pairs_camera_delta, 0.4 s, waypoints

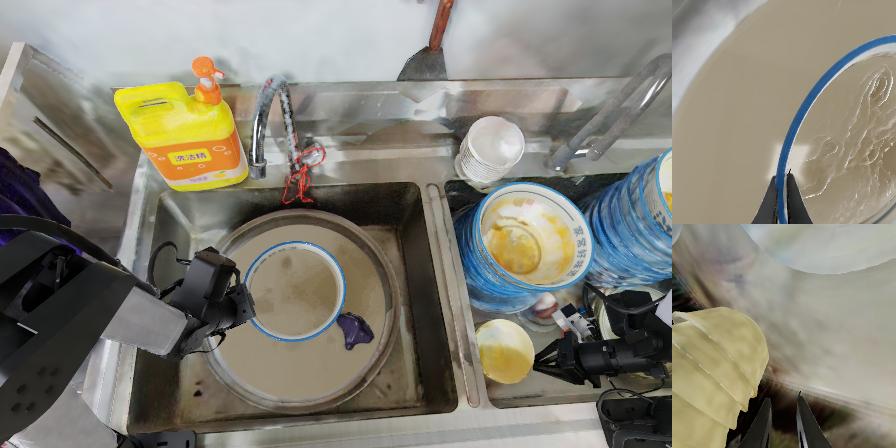R 396 276 756, -64 35 68, 71 60 36, 17. L -174 157 744, 24 8 97, 89 -41 -19, 4. Camera 846, 4 -41 -91

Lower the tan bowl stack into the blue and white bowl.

R: position x=-10 y=+6 z=-4 rotation rx=-2.3 ry=-1.4 rz=+1.8 grip=-1 | L: position x=+0 y=+9 z=-1 rotation rx=-1.5 ry=+0.3 rz=+0.4 grip=-4
